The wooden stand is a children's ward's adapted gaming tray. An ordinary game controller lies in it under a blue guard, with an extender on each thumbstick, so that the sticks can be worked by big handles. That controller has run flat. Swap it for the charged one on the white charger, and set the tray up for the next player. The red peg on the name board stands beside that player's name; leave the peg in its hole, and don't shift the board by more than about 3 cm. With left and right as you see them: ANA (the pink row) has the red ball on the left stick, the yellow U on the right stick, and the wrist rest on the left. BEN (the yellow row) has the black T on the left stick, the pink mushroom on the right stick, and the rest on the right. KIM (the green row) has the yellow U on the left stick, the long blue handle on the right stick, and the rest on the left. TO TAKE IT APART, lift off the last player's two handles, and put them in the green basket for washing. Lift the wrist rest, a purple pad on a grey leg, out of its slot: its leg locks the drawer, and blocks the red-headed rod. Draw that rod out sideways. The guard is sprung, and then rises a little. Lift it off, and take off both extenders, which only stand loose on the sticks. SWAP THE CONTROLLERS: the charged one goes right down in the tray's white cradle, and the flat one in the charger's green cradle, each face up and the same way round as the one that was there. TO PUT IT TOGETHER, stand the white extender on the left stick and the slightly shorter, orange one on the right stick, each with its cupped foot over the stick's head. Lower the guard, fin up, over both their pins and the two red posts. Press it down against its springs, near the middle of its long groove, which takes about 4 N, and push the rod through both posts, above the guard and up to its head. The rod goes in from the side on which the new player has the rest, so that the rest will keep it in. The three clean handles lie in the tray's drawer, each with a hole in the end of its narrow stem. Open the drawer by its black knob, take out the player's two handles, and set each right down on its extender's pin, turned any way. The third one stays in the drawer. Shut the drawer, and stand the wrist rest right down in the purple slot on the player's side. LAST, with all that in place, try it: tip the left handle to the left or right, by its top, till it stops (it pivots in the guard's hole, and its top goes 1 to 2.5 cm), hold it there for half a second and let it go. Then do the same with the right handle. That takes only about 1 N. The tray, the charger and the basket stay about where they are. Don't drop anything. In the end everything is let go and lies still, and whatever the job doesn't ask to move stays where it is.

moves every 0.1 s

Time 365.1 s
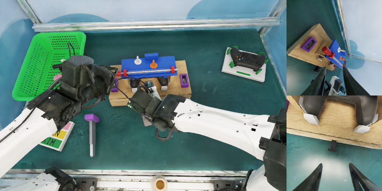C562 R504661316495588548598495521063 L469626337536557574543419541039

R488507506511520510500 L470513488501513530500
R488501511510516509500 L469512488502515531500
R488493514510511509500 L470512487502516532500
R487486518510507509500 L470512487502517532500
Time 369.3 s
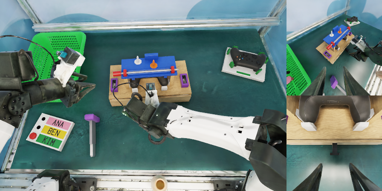C562 R501663318496582557600501506063 L454614323560559554567499426039

R499498501 L488518495496498507500
R499498501 L492515496496498505500
R500498502 L494513497497499504500
R500498502 L495512497497498503500
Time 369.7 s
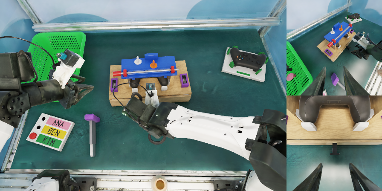C562 R501663318496582557600501506063 L452615323558562554568501426039

R499498501 L496511498497499503500
R499498501 L496511498497498503500
R499498501 L496512498497499502500
L496511498497499502500
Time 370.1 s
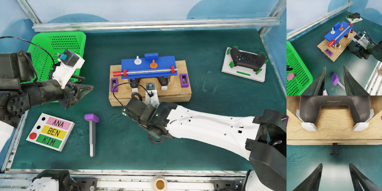C562 R501662318496582557600501506063 L452615323557562554568501426039

L497511498497499502500
L497511498497499502500
L497511498497499502500
L497511498497499502500
L497511498497499502500
R500507506500501500500 L497511498497499502500
R499513511 L497511498497499502500
R499514510500501501500 L498509498
R500515511 L498505499
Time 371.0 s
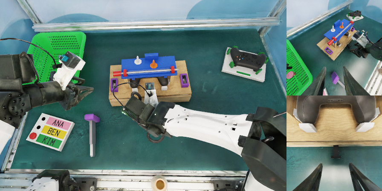C562 R500665320496582558600501505063 L452617322556564553568501427039

R500514510 L499503500
R500516509 L499503500
R501517506 L499502500
R501514503 L499502500
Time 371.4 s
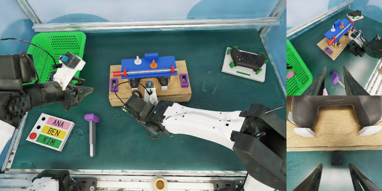C562 R500667323496581559600502504063 L451617322556564553568501427039

R502513502 L499502500
R502514503 L499502500
R503516503 L499502500
R503517503497499499500 L499502500
